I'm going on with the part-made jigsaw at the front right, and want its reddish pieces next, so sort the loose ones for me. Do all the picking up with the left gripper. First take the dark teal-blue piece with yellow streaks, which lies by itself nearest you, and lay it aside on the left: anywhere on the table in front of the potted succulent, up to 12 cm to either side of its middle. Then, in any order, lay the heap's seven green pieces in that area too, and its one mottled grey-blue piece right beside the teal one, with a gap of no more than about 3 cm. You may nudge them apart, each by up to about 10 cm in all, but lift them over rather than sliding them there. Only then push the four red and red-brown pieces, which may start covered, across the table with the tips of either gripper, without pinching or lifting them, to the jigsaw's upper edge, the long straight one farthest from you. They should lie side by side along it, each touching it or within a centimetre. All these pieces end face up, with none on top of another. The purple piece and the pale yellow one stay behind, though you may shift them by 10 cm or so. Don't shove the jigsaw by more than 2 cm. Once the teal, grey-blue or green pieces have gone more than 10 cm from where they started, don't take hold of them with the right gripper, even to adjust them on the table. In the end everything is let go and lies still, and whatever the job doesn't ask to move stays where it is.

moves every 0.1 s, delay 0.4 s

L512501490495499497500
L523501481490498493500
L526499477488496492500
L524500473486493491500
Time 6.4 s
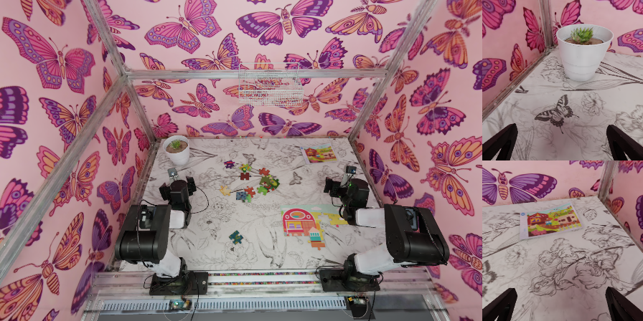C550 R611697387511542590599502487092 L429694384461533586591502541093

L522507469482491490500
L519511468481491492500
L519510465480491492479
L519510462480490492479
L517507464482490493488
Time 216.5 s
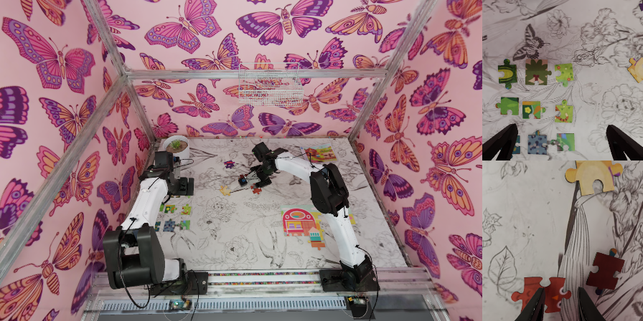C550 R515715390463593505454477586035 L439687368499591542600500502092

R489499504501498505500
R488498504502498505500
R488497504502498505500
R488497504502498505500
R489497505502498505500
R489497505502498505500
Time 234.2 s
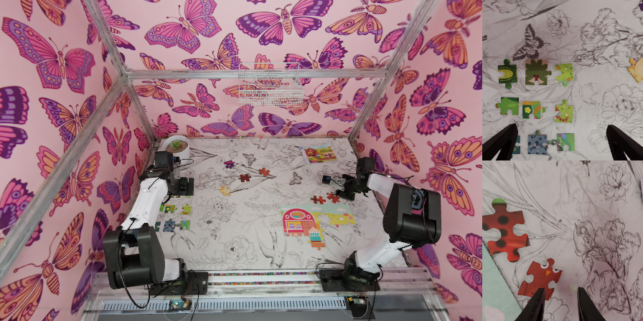C550 R610709381482590539531467589035 L439687368499591542600500502092

R481481540502524515500
R480479540503525515500
R478478541503525515500
R477478541504525515500
R476479541504526515500
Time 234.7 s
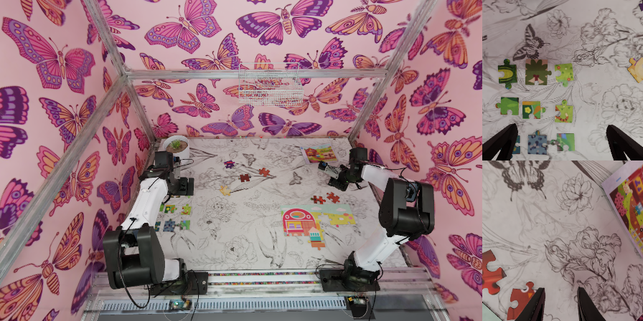C550 R606706391484590540554474580035 L439687368499591542600500502092

R475480540504526516500
R474480540504526516500
R473479540504526516500
R472479539505526515500
R470478539505526515500
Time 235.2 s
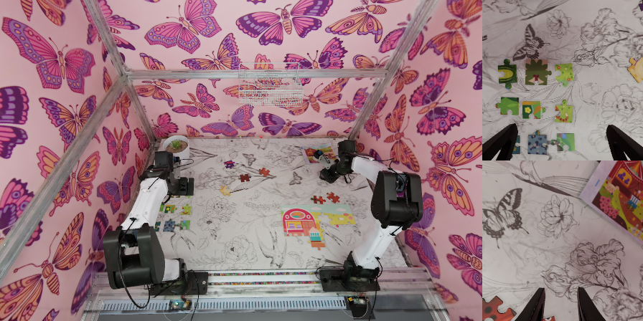C550 R599706399486591538579487561035 L439687368499591542600500502092

R469479538505526515500
R469479538505526516500
R468479536505527516500
R467480535506527516500
R465480534506527516500
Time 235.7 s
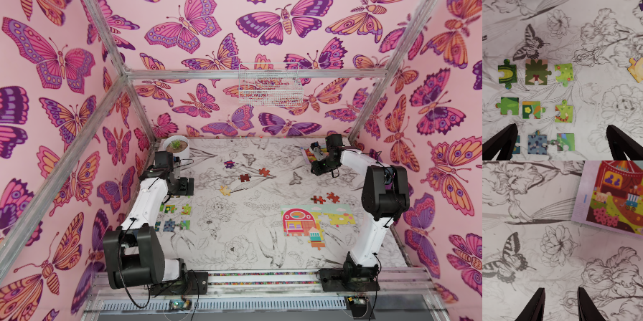C550 R591706407487592536594500533035 L439687368499591542600500502092

R464480534506526516500
R464479534506526516500
R464478533507527517500
R463479531507527517500
R462479530507527517500
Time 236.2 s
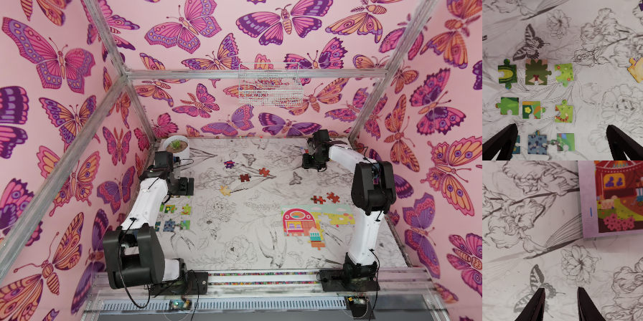C550 R581706413489593536599512501035 L439687368499591542600500502092

R461480530507527517500
R461480529507527517500
R460480527507526517500
R460479526507526517500
R459479525507526518500
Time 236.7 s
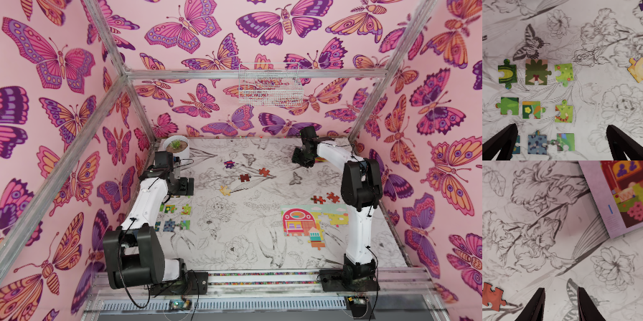C550 R571706418490592537592522469035 L439687368499591542600500502092

R459480524507527518500
R457480522507526519500
R456479520507526519500
R454478518507525520500
R453478518507525520500
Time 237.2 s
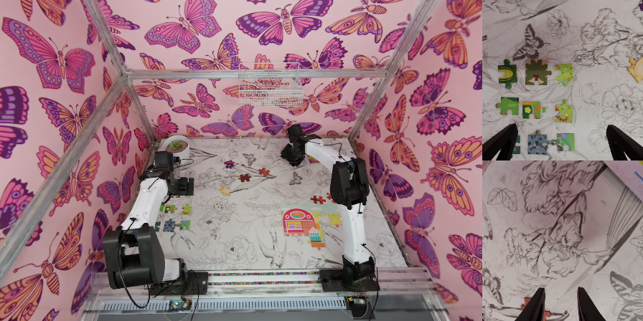C550 R559706422491592539575532442035 L439687368499591542600500502092

R452479516507525520500
R453480515506525521500
R458490512504522518500
R464498511503519515500
R472501511503514512500
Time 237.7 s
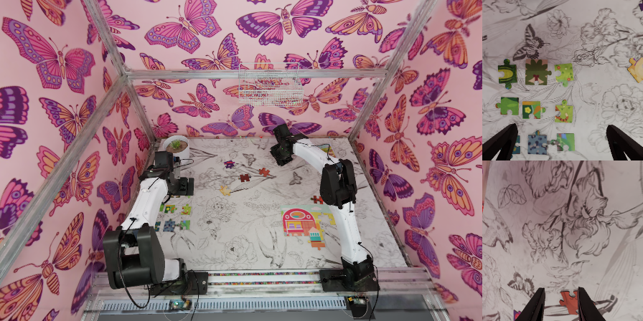C550 R545706423490590542548541423035 L439687368499591542600500502092

R478502510503510510500
R481498511504506508500
R482493513506503508500
R482488514507501507500
R482485514507500507500
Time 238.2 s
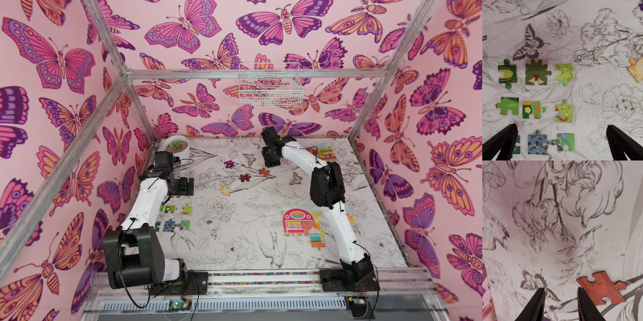C550 R535711422490591540524542412035 L439687368499591542600500502092

R482485514508499507500
R485486515508500506500
R488486515508500505500
R490487515508501504500
R493489515508501503500
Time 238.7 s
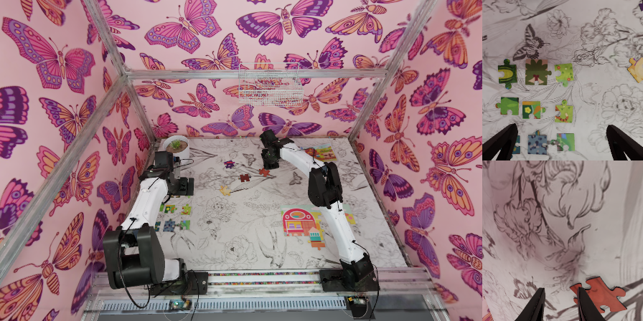C550 R535714422492592538519539410035 L439687368499591542600500502092

R494490516507501503500
R493491515507501504500
R492490515507500504500
R490488514507500505500
R490488514507500505500
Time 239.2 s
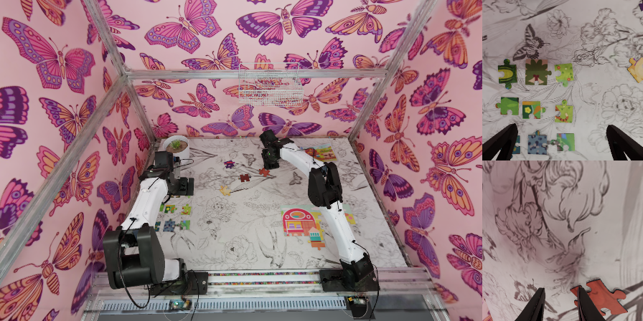C550 R536714422493592539519540410035 L439687368499591542600500502092

R490488514507500505500
R490488514507500505500
R489488514507500505500
R489488514507500505500
R489488514507500505500
R490488514507500506500
R490488514507500506500
R489488514507500506500
R488486515507499506500
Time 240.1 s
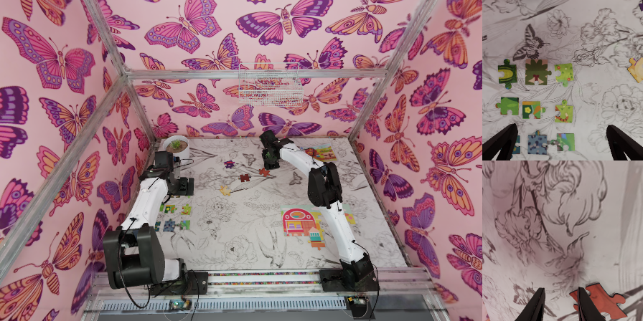C550 R537715422495592539519539410035 L439687368499591542600500502092

R488485516508499506500
R488485516508500506500
R487485515508500506500
R487485516508500506500
R488485516508499506500
R488485516508500506500
R488485516508500506500
R488485516508500506500
R488485516508500506500
R488485516508499506500
R489485515507499506500
R490486514507499506500
R489486513506499506500
R489486513506499505500
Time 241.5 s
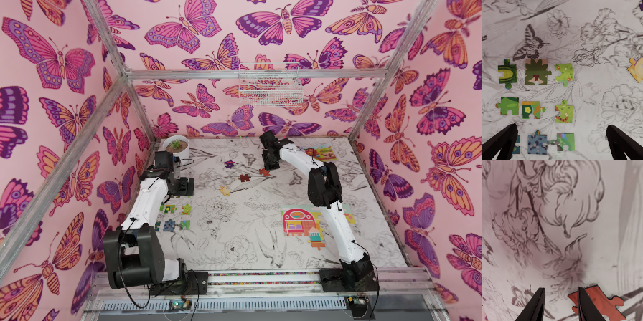C550 R537715422495592539518539410035 L439687368499591542600500502092

R489486512506499505500
R489486512506499505500
R490487512506499505500
R490487512506499505500
R490487512506499505500
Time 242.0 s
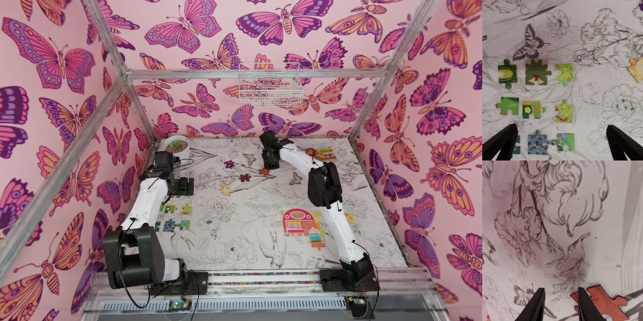C550 R536715423495592540518540410035 L439687368499591542600500502092

R490487512506499505500
R490488512506499505500
R490488511505499505500
R492489509504499504500
R493491507503499504500
R494494505502499503500
R494495504502499503500
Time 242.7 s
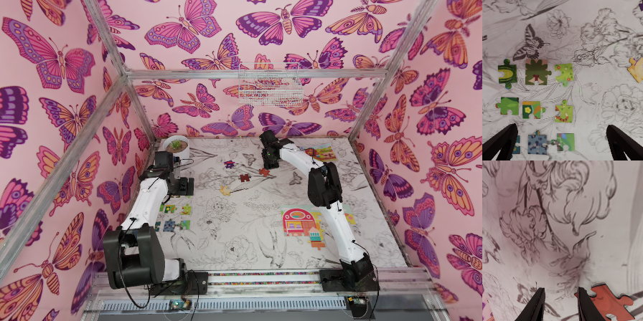C550 R536714424494591542518542411035 L439687368499591542600500502092

R494495504502499503500
R494496504502499503500
R494496504502499503500
R494496504502499503500
R495496503502499503500
R495496503
R495496503
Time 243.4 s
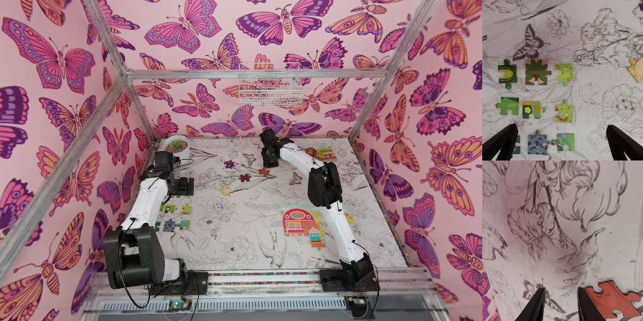C550 R535713425493590543517544412035 L439687368499591542600500502092

R495497502
R495497502
R496497502
R496497502
R496497502
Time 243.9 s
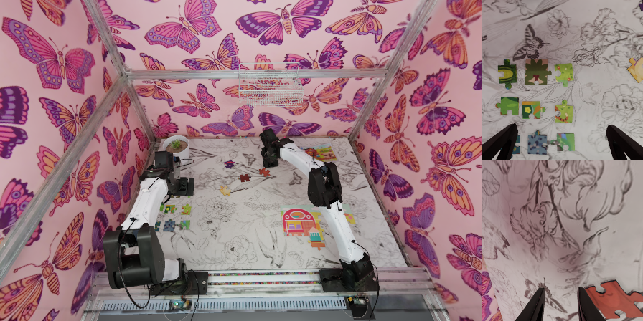C550 R535713425492590544517545412035 L439687368499591542600500502092

R495497501
R495497501
R496497501
R497498501
R497498501
R498502500500500501500
R499506500
R499509499500500500500
R499511499
R499510500
R499508501500499500500
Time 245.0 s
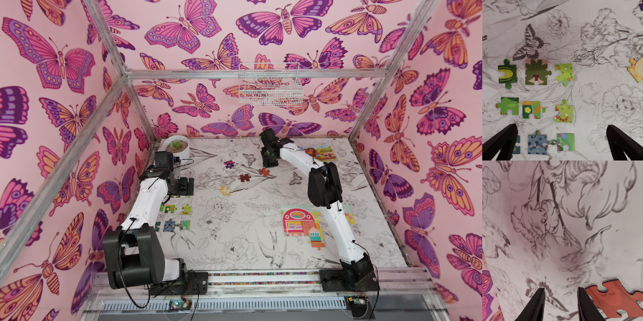C550 R534713426491589544517545412035 L439687368499591542600500502092

R500508501
R499507501
R499507501
R499507500
R499506500
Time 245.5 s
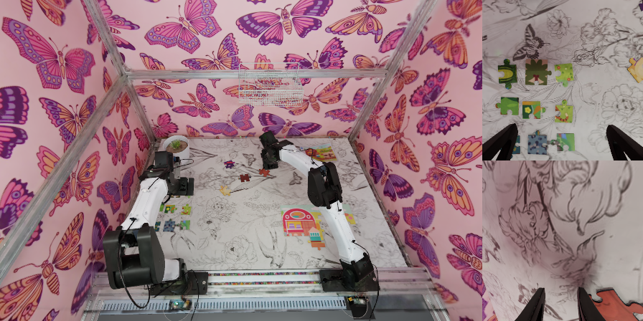C550 R535716425492590543517544412035 L439687368499591542600500502092

R499506500
R499505500
R499505499
R499505499
R499505499
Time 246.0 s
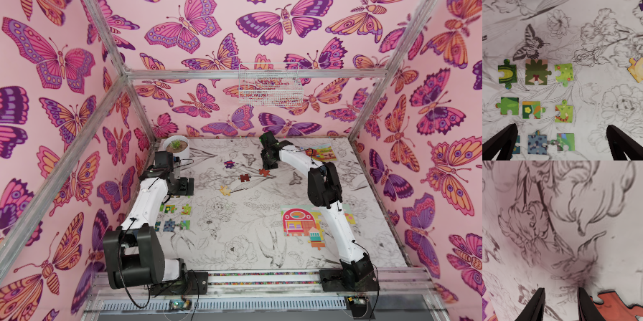C550 R535717425492590544517544412035 L439687368499591542600500502092

R499505500
R499504500
R499504500
R499504500
R499504500
R499504500
R499504500
R499504500
R499504500
R499504500
R492504491
R485505483499498499500
R481503475498497499500
R477503468497495500500
R480503469495495500500
R483503470494495501500
R487503472494496501500
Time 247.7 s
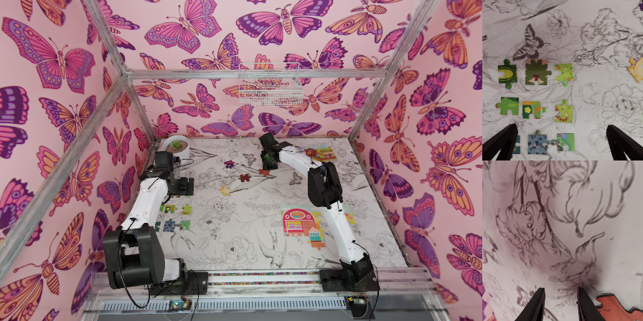C550 R534717424493589545517546413035 L439687368499591542600500502092

R489503471493496500500
R489503473493496500500
R490503474494496500500
R493503474493497500500
R494503473493497500500
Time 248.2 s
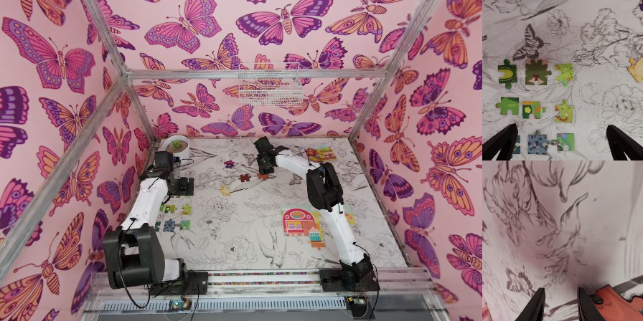C550 R529717419491589546521546414035 L439687368499591542600500502092

R494503474493497500500
R495503473493497499500
R495503475494497499500
R496503478494497499500
R497502481494498499500
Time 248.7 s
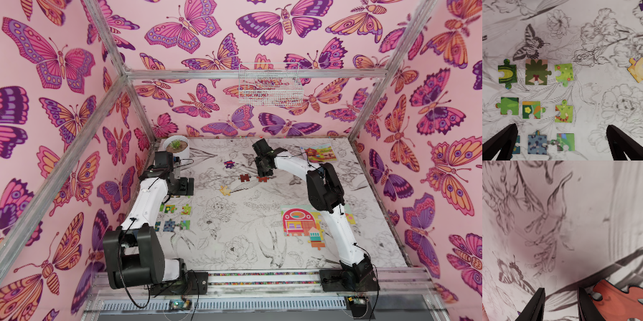C550 R527717415490589544523545414035 L439687368499591542600500502092

R497502483494498500500
R497502483494498499500
R497502483494498499500
R498502483495498499500
R497502483495498499500
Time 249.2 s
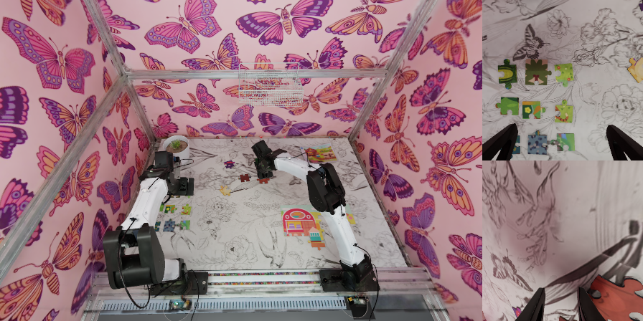C550 R526717412490589543524545414035 L439687368499591542600500502092

R497502483494498499500
R497502483494498500500
R497502483494498500500
R497502483494498499500
R498502483494498499500
R498502484494498499500
R497502480494498499500
R497502476493497499500
R498503470492497499500
R498503464492496498500
R499503463492491498500
R499503463492486498500
R499503471493487498500
R500502474494484498500
R501502475495483498500
R502503474494482498500
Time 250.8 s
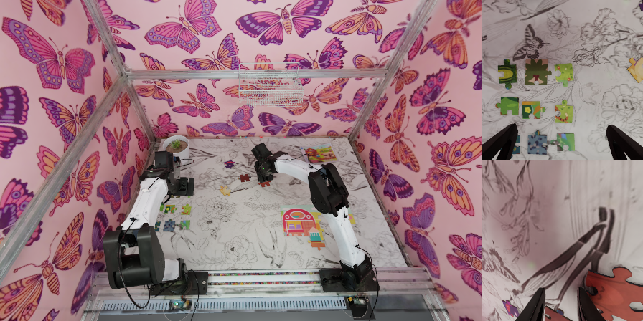C550 R526717406488591540527542413035 L439687368499591542600500502093

R502502478494486498500
R503502480495487498500
R505503479495487498500
R506503477494486498500
R506503478494486498500
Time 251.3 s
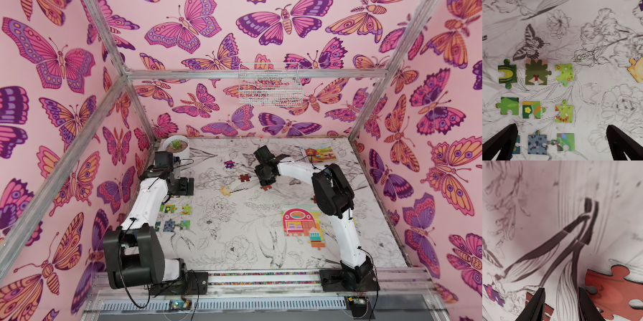C550 R526718401483592536541540418035 L439687368499591542600500502093

R505503481495489498500
R505503482495492497500
R505502485495495497500
R506503486495497497500
R506503486495497498500
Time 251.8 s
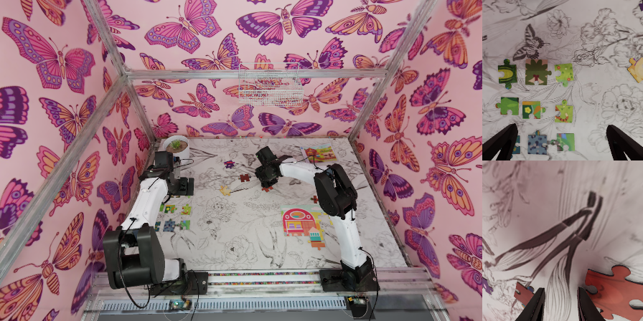C550 R526718398479592533551540423035 L439687368499591542600500502093

R506503486495498498500
R506503486495498498500
R505503486495498498500
R506503486495498498500
R506503486495498498500
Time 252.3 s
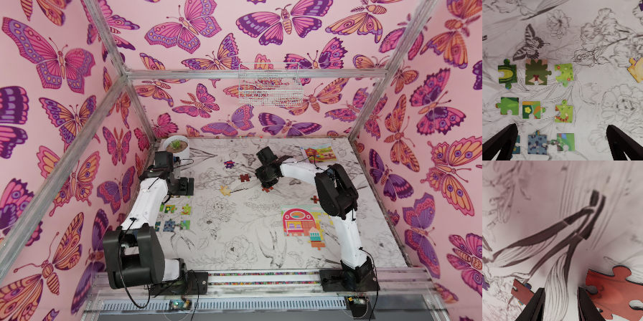C550 R526718398477592533554540426035 L439687368499591542600500502093

R506503486495498498500
R506503486495498498500
R506503486495498498500
R505503487495498498500
R504502490496499498500
R503502493497499498500
R503502495497500498500
R502502495
R502502496
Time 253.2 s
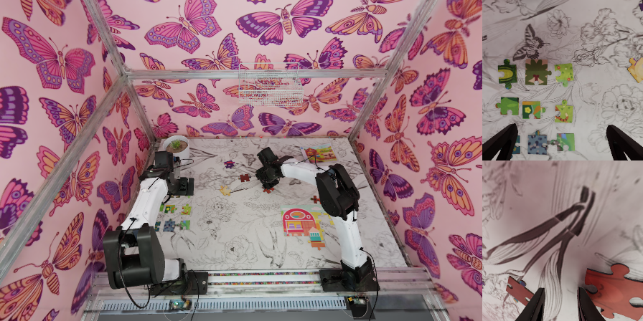C550 R527718396477593530555538426035 L439687368499591542600500502093

R502502496
R502502496
R502502496
R502502496
R502502496
R502502497
R501501498
hold
